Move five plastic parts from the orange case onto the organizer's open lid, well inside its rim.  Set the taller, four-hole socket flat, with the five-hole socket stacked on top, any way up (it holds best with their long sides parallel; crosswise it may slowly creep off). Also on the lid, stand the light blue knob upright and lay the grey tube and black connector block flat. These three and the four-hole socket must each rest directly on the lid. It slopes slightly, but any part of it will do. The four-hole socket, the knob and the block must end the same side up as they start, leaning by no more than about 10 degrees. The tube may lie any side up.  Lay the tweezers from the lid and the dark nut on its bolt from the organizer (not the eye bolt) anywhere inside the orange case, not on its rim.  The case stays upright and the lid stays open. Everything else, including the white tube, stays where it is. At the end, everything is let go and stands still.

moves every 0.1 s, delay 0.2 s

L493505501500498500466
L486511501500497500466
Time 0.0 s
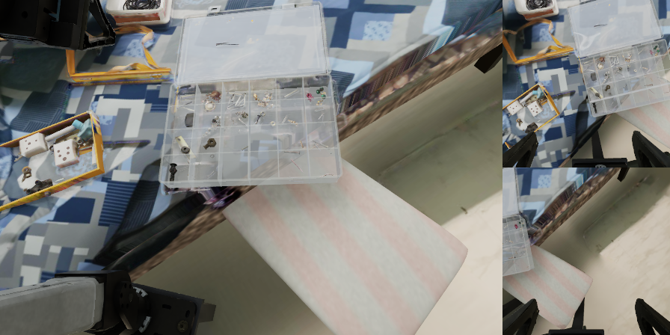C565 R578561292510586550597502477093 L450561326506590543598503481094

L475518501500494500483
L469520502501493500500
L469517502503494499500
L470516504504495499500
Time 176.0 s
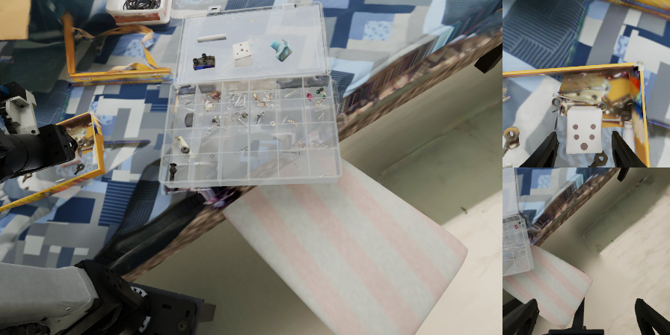C565 R578561292510586550597502477093 L399628329481586548594502534052

L501515499
L501515500
L500514500
L501514500
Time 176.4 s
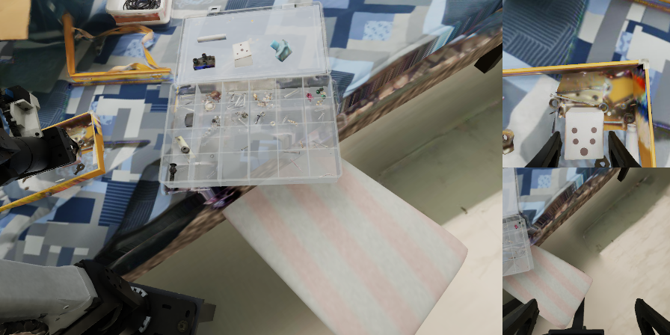C565 R578561292510586550597502477093 L399631329482586548594501534048

L501513500
L501511500
L501510499
L501508499
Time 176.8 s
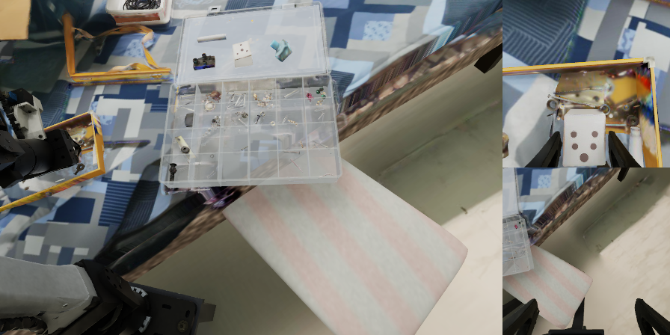C565 R578561292510586550597502477093 L399633329481586548594501534048

L501508499
L501509499
L502509499
L502509499
L502508498
L502508498
L502509498
L502508498
L502508498
L502509498
L502508498
L502509498
L502508498
L502508498
L502509498
L502508498
L502508498
L502509498
L502509498
L502508498
L502508498
L502508498
L502511498
L502514498
L502512498
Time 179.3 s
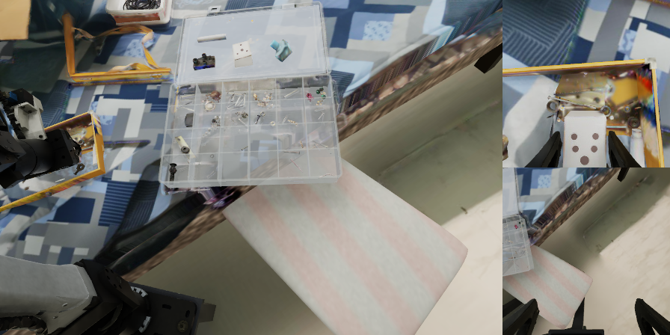C565 R578561292510586550597502477093 L399633329481586548594502534048

L501508499
L500505500
L500504500
L501505500
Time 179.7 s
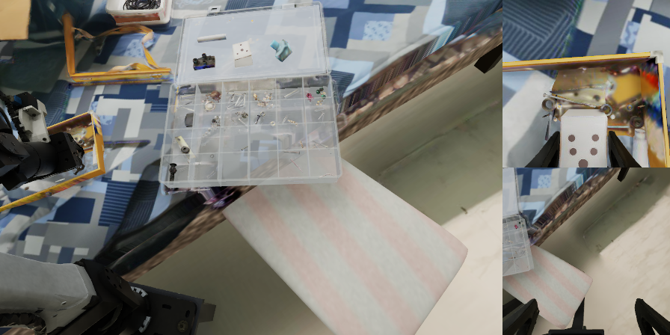C565 R578561292510586550597502477093 L399635329482586547594501534048

L501505500
L501505499
L501505499
L501505499
L501505499
L501505500
L501505500
L500503500
hold
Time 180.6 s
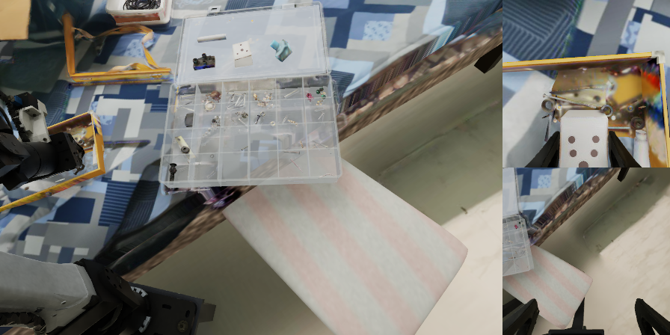C565 R578561292510586550597502477093 L399636329482586547594501534048

hold
hold
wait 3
L500502499499500500495
L500502499499500500495
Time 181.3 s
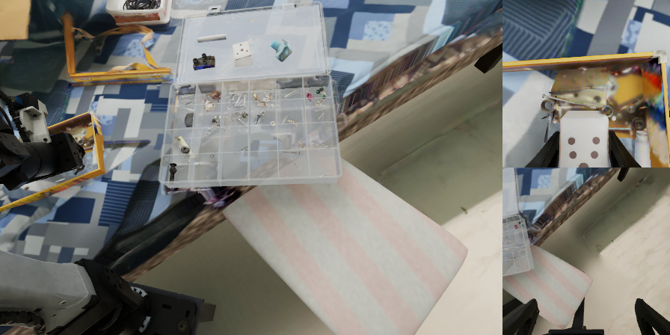C565 R578561292510586550597502477093 L399636329482586547594501534048

L500502499499500500491
L501501498499500500491
L501501498499500499491
L502501498499500499491
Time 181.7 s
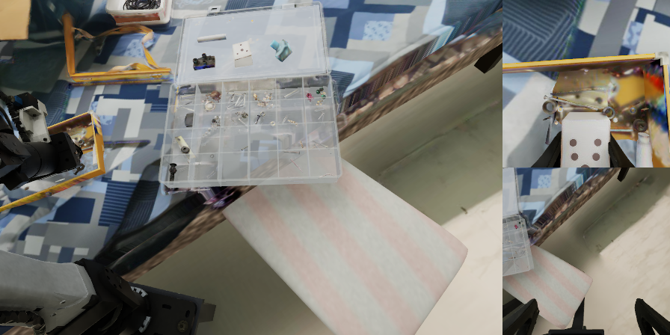C565 R578561292510586550597502477093 L398636329481586547594502534038

L502501498499500499491
L502501498499500499495
L502501498499500499495
L502501498499500499495
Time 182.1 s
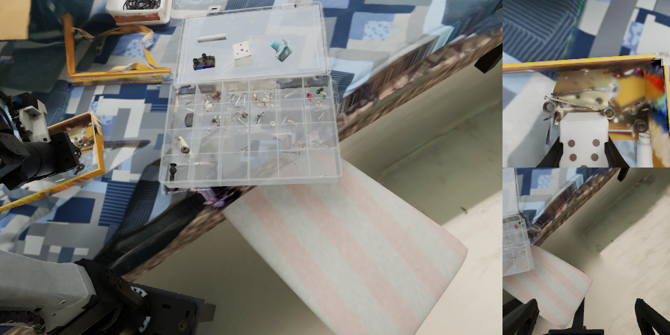C565 R578561292510586550597502477093 L398636329481586547594502534034

L502501498499500499506
L502501498
L502501498
L502501498
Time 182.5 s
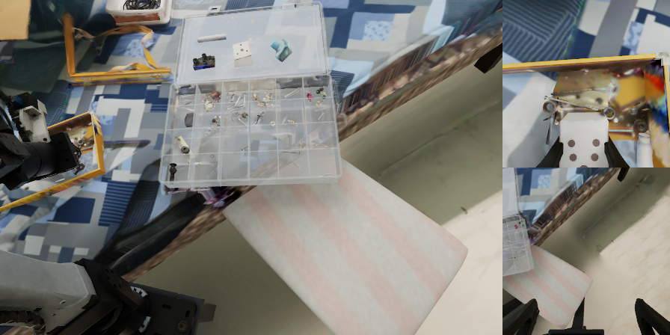C565 R578561292510586550597502477093 L398636329481586547594502534034

L502502498
L502502498
L501501498
L501501498
L502501498
L502501498
L502501498
L501501498
L502501498
L502501498
L502501498
L501501498
L501501498
L502501498
L502501498
L502501498
L502501498
L502501498
L502501498
L501501498
L501492498
L501483499
L500469501
L499456503
L500441509503501502500
L504434511503502502500
L522438517501503501500
